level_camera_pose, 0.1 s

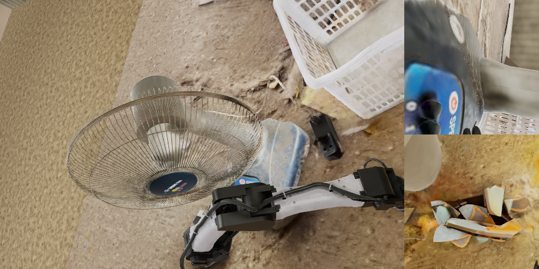R 210 748 215, 30 87 39, 78 1 -62, 92. L -804 966 392, -5 36 93, 4 -93 36, 0. Camera 1067, -63 66 42, 72 69 0
R553687304530587539578501438092 L299741348495536593504407536000

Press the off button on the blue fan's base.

L298744350496535594502406535000
